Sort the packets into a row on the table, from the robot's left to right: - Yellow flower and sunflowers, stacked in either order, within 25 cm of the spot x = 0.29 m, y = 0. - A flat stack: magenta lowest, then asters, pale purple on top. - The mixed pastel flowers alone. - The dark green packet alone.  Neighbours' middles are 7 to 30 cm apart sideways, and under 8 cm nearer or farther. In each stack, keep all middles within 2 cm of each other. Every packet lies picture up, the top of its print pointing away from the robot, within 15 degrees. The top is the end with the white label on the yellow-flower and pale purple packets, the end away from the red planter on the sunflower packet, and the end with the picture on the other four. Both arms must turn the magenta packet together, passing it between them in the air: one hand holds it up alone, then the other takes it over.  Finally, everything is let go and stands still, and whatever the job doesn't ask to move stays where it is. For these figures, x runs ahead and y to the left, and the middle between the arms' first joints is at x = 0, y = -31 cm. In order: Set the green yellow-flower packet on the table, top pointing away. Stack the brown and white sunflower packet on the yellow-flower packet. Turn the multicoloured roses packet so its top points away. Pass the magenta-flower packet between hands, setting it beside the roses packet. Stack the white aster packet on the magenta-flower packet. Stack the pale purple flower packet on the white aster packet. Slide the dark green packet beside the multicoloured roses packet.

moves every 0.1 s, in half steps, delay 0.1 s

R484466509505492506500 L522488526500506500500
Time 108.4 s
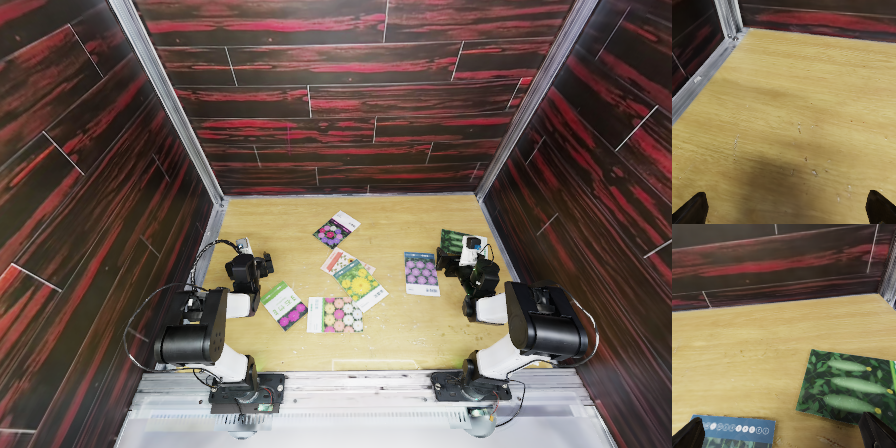C550 R599692383493524597599510505095 L428700381474543587596502528096

R466430519510486512500 L541478551497514500500
R433420510501476528482 L579488577484526500476
R403422501488468544482 L603506586469532500476
R375452468461460559472 L633534573450540503465
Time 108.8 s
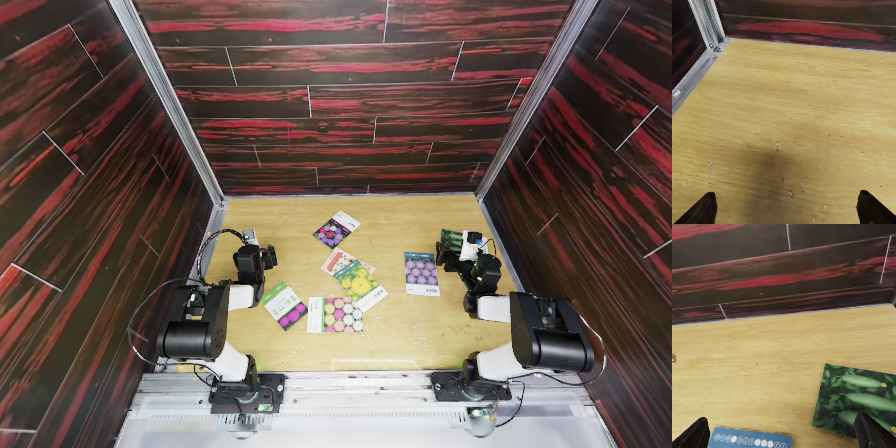C550 R594684384485521597598516511084 L435696389481544588598503520079

R360480444439456570481 L652554554436546505478
R355498416422456575470 L663562524427550510465
R355508401412458575478 L666564500421550512476
R373564388397464567481 L666560463419552516467
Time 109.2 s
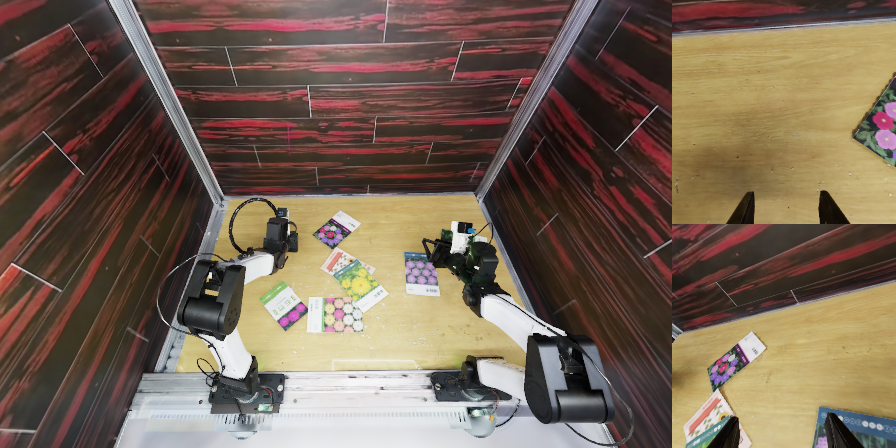C550 R570675376452532582580554526043 L465698404503566575599506491028

R389610379388470559492 L662554438416552519479
R409624391400476549495 L652544401416552525484
R421614404417480542500 L641536379416550527500
R433600412433484536500 L616528359418548530500
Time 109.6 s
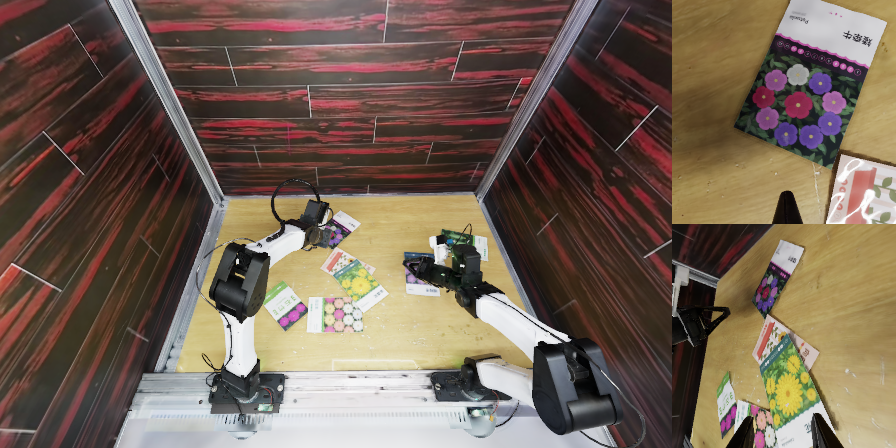C550 R554691360432550553561580503036 L495700399514587548592506461000

R441580424444488532500 L594522348419544532500
R450560445462490527500 L557524364434534530500
R456548464474494522500 L532528386444526527500
R470532489489498515500 L500546426462512520500
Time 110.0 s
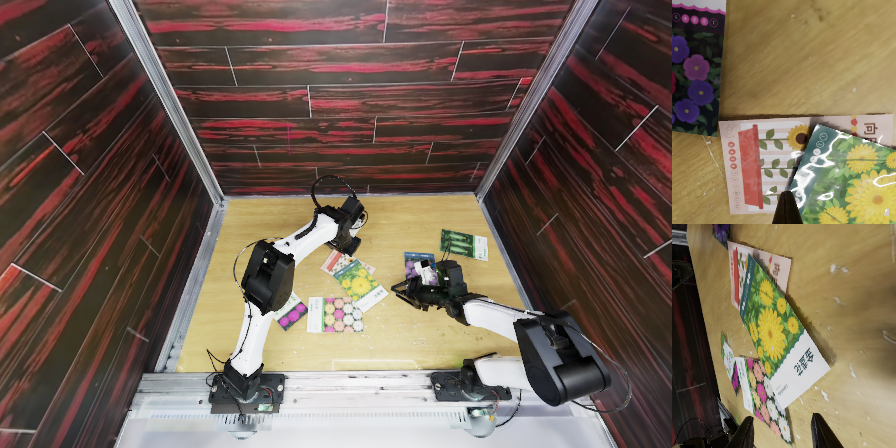C550 R547706348423555534552584481036 L513701382512598519581502441000

R478520505501502510500 L483558465475504514500
R488502513508502506500 L478554490487498509500
R492496512510502505500 L482544500491498505500
R495498504504500502500 L482534500491498505500
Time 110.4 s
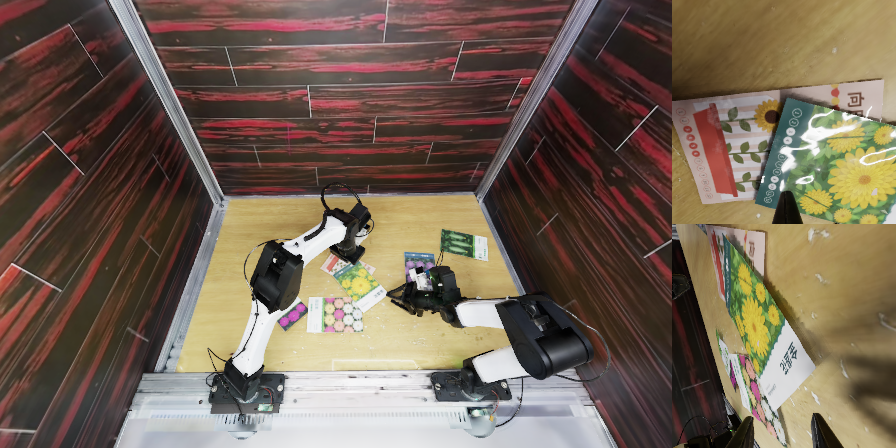C550 R545709348422553533549585480036 L513707379508599511580501440000

R499508496496500498500 L481526493490498506500
R501512492493500498500 L480524486488500508500
R501510492495500497500 L480522483488500508500
R500510494 L480520483488500508500
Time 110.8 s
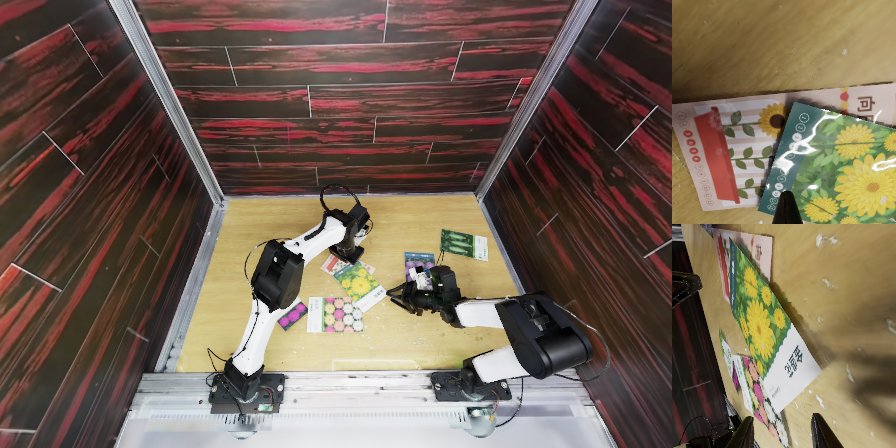C550 R545709348422553533548585480036 L512708380508599511580501440000

R500508494 L481520484488500508500
R499508496 L481520484488500508500
R499506496 L481520484488500508500
R499506496 L483520486490500506500
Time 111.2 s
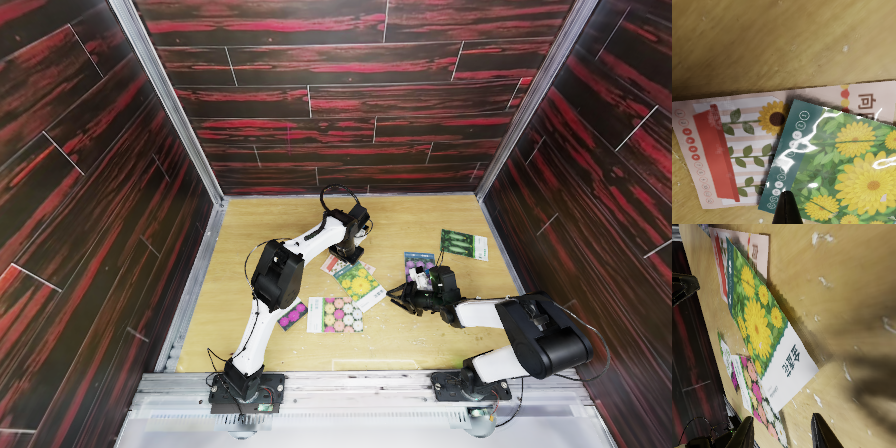C550 R545710348422553533549585479036 L512708379507599511580501440000

R499506496 L484520487490500506500
R499506496 L484520487490500506500
R500506497 L483520486490500506500
R500506497 L484518487490500506500
R500506497 L483518486490500506500
R500506497 L483520486490500506500
R500506497 L484520487490500506500
R500506497 L483520486490500506500
R500504497 L483520486490500506500
R500504497 L483520486490500506500
L483520486490500506500
L484520487490500506500
L485518489491500505500
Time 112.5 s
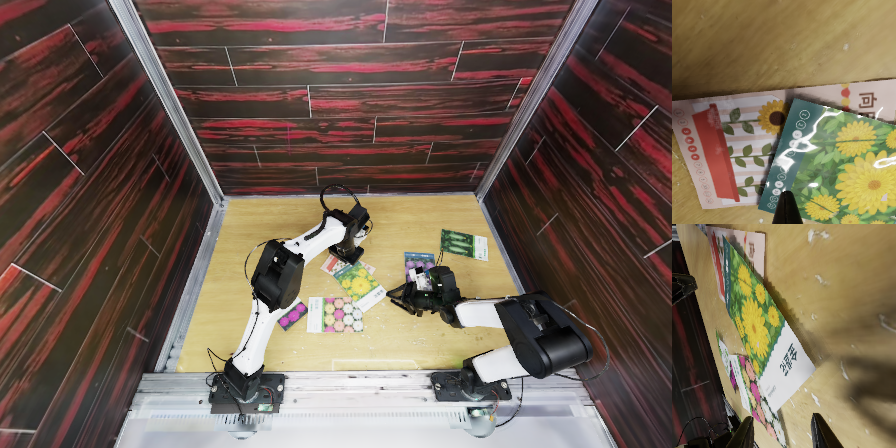C550 R545710348422554533549584478036 L511708379507599510580500440000

L488514489494500505500
L491506492495500504500
L493504495
L495502497
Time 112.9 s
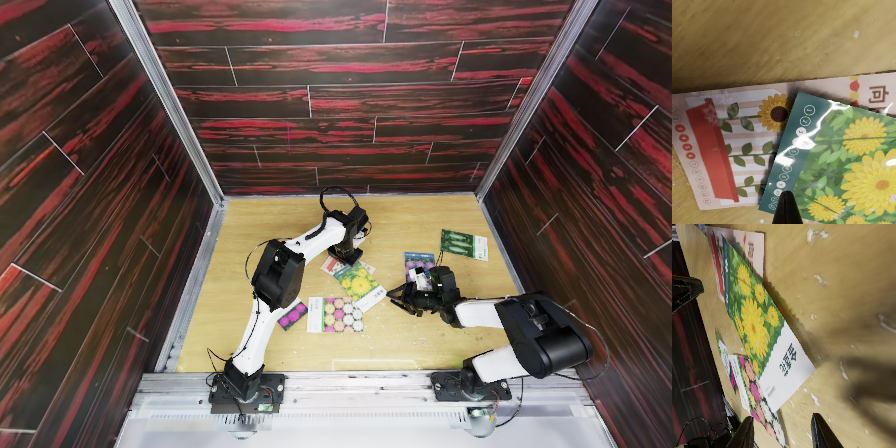C550 R545710348422554533549584478036 L510710378506600508580500440000

L495502497
L496502498
L496502498
L496502498
L496502498
L496502498
L496502498
hold
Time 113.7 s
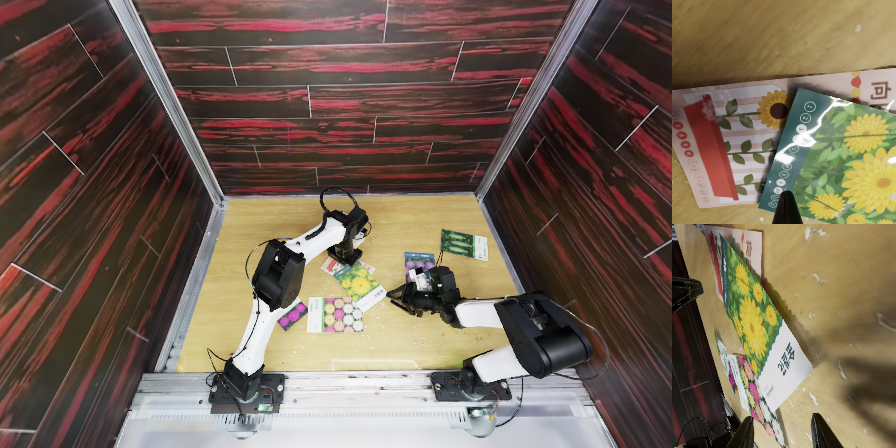C550 R545710348422554533549584478036 L510710378505600507580500440000

hold
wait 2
R498498507504500502500 L506504513505498496500
R496498514508502503500 L514508525508498494500
R496508517508502503500 L513524528508498494500
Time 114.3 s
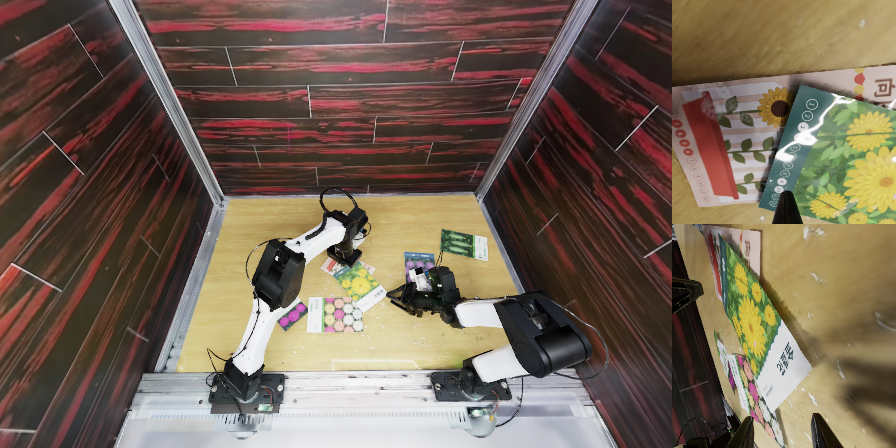C550 R545711347423554532550584478036 L510711378505600507580500440000

R496516517508504503500 L512538526506498495500
R498520513504504502500 L510544521
R499522508501506502500 L506546513503500497500
R498518510496506498500 L504544505
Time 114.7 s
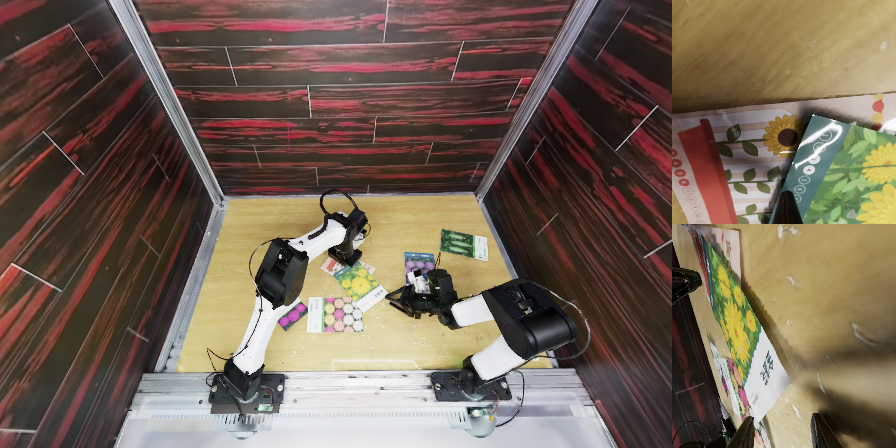C550 R544715348422553533549585479036 L510717381506600508581500441000

R498522510489508493500 L501542502500500500500
R492516518492508494500 L502534499
R484510524496508495500 L502536499
R477508525496508495500 L495538491495500504500
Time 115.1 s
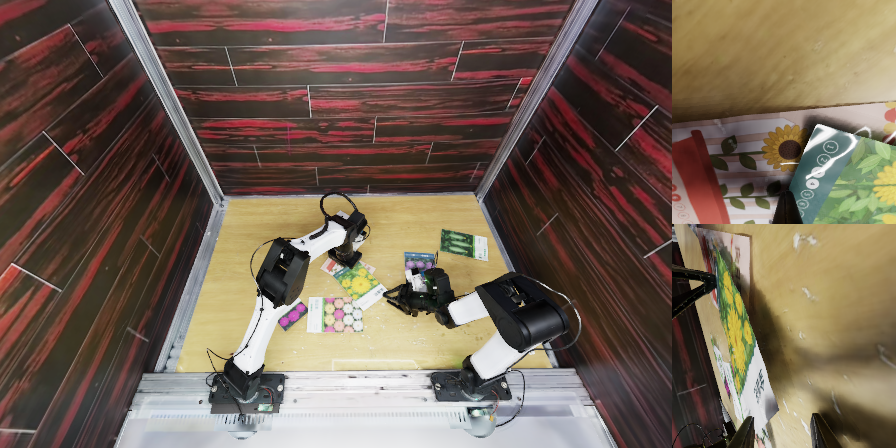C550 R542715351422552534548585480035 L510718381506600508581500441000

R474506525497506497500 L490538482491500505500
R467502529499506498500 L490538482491500505500
R464500531500506500500 L490538482492500506500
R459494532501506502500 L490538485492500506500
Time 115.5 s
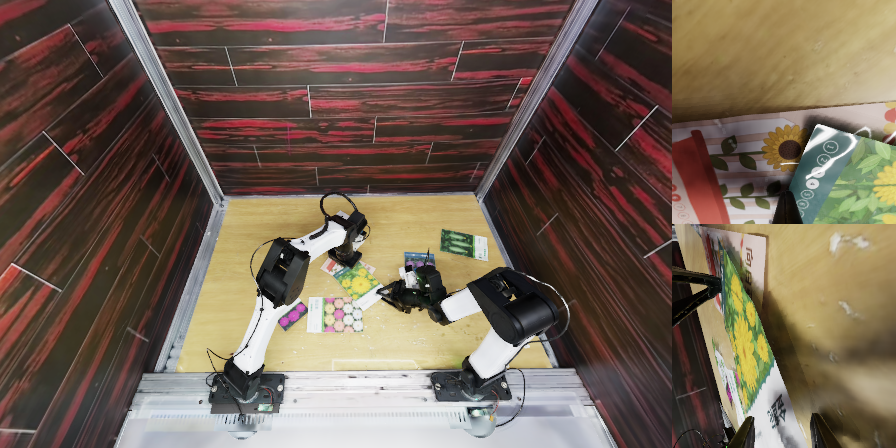C550 R536715353422552534549585481035 L510718381506600508581500441000

R458486534503506503500 L491538484492500506500
R463478534505506506500 L495526488494500502500
R467472536509504508500 L499516493498500501500
R475450532511504509500 L504480502503500497500
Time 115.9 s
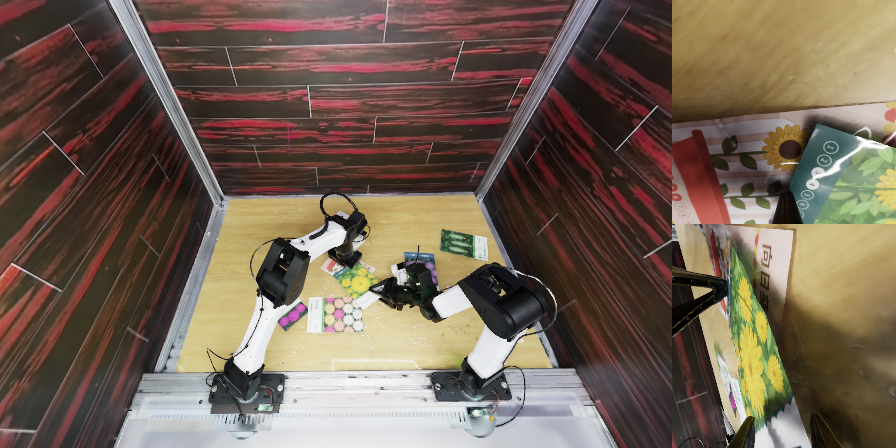C550 R531715355422553534549585480035 L510718381505600508581500441000

R477428528513502512500 L509446511509500492500
R480412525513502512489 L507418505509500492500
R481402524512502511489 L505392503511500491500
R483402520508502509481 L498368494512500492500
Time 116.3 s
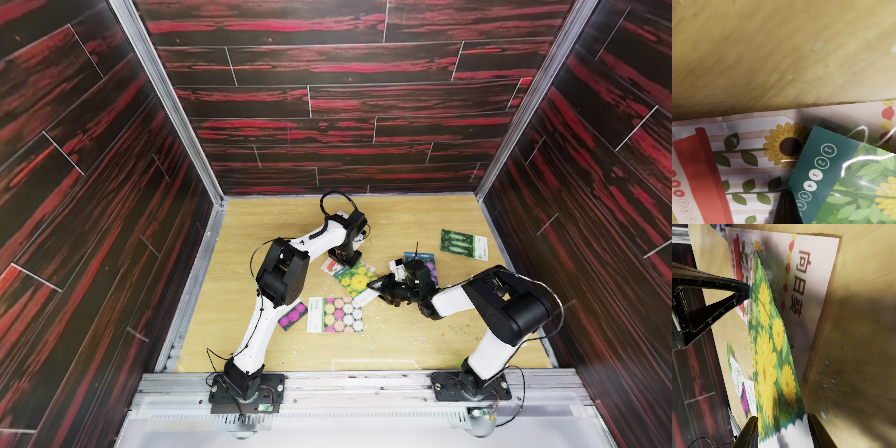C550 R529707357421549536546587483026 L510715381505600508581500441000

R483410514504502507486 L490354485513500491500
R485420510502502506486 L480352470509490492500
R487426509502502506493 L473358460506478492500
R502452499497502505492 L466362450502454490500
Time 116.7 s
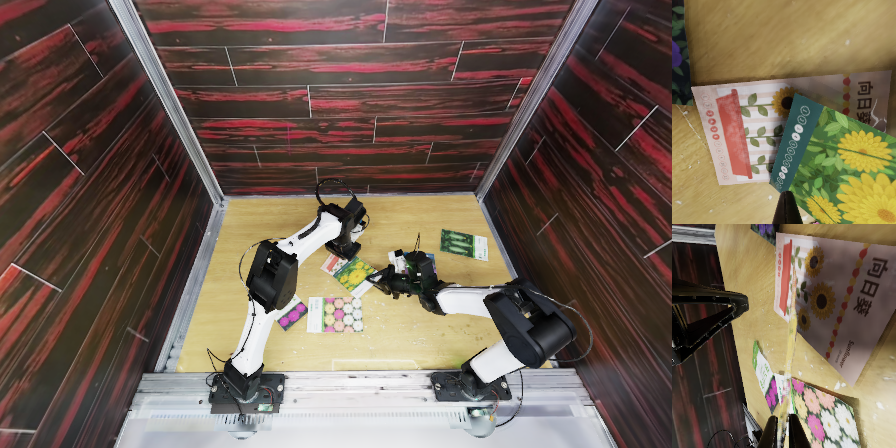C550 R526697358419546537544589485004 L508697378508599511582500443000

R515472490494502505500 L462364443500434487500
R522462492500502513500 L462374443497426487500
R523446493508500519500 L464384446497424487500
R525440495513500521497 L475414458498440489500
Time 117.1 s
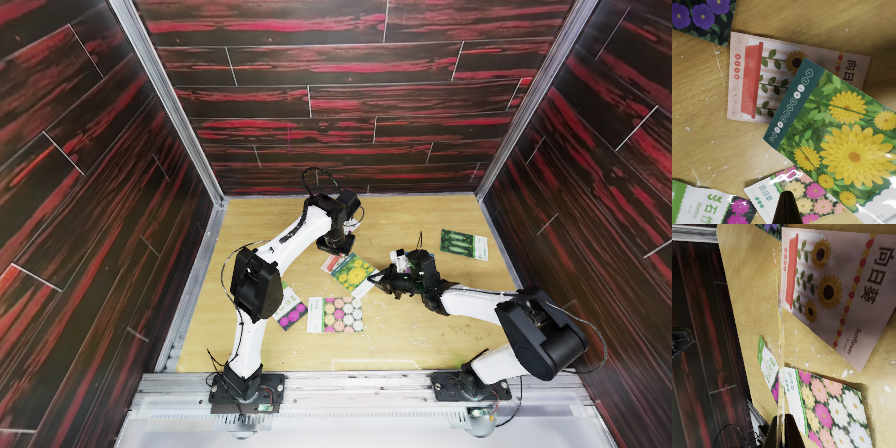C550 R529695356419546536542589482004 L503681371508599511595496470000

R520434496515500521497 L481440469499456490500
R512448495511498517497 L490460479502472493500
R506464495506498510497 L495468485502484493500
R500492497498498504497 L495500485496492501500
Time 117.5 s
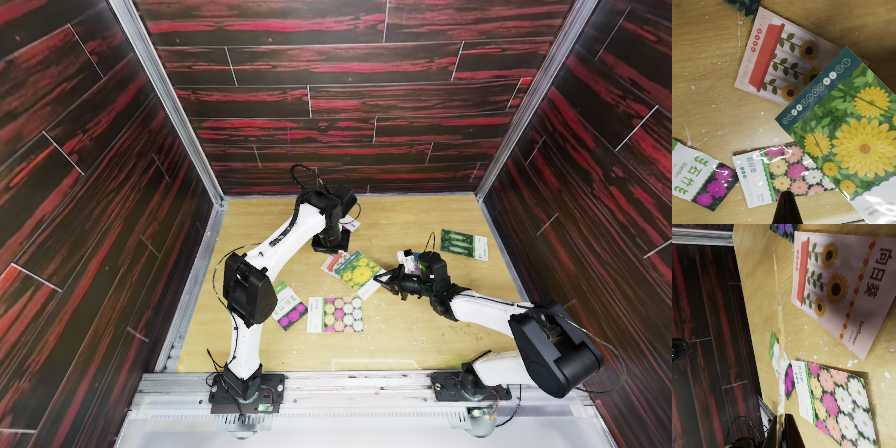C550 R531690354416540537537592485004 L501677368508599511599494486000

R500514497493500498497 L493526482490496506500
R499512498494500500497 L494526484491498505500
R500508500 L494524487491498505500
L498514491
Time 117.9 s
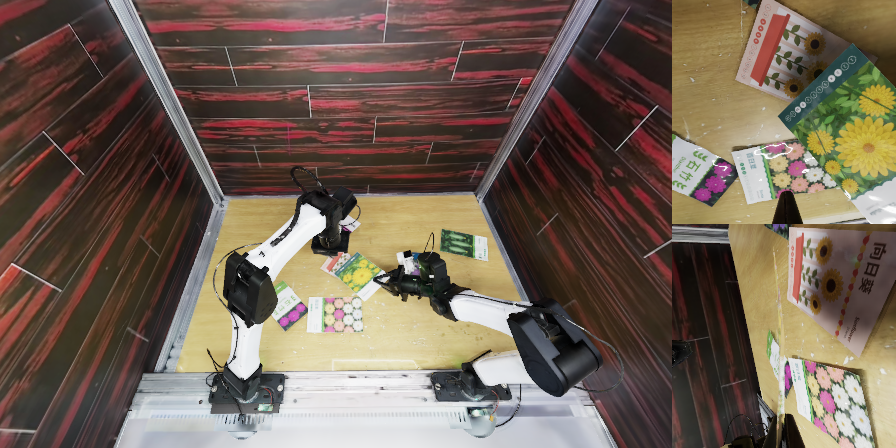C550 R532692354417542536539591483004 L500680366506600507599495487000

R501494504 L500506494
R501494504 L500502494
R501494504 L500502494
R501494504 L500502494
R501494504 L500500494
R500494503 L500500494
R498494501 L500500494
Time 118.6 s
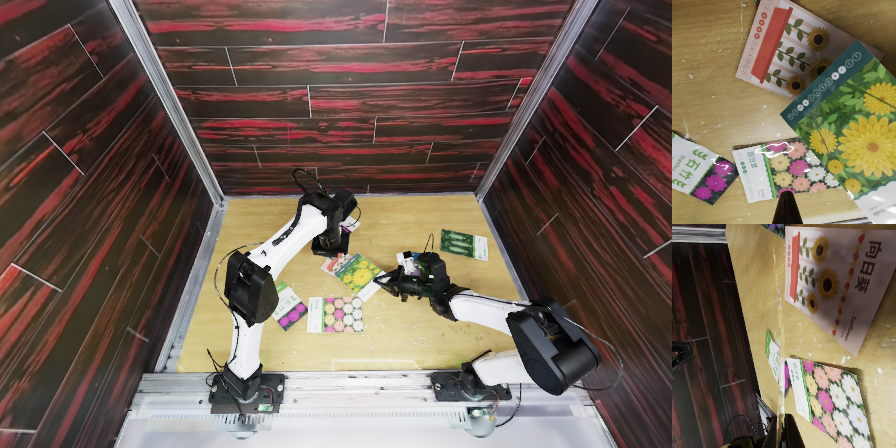C550 R532692354417542536539591482004 L500680366505600507599496487000

R498494501 L500500494
R498494501 L500500494
R498494501 L502500496
R498494501 L500500497
